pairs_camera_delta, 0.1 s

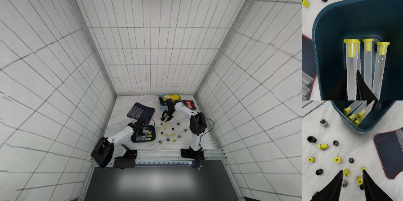R 134 201 894, -43 74 52, -70 -63 32, 44. L -72 317 868, 31 45 84, 7 87 -49, 18. Camera 923, 0 -64 -76

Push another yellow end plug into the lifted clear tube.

R: position x=+21 y=+18 z=-7 rotation rx=+1.0 ry=+6.0 rz=-3.7 grip=-1 | L: position x=-4 y=+0 z=+28 rotation rx=+4.2 ry=-4.5 rz=-0.4 grip=-14
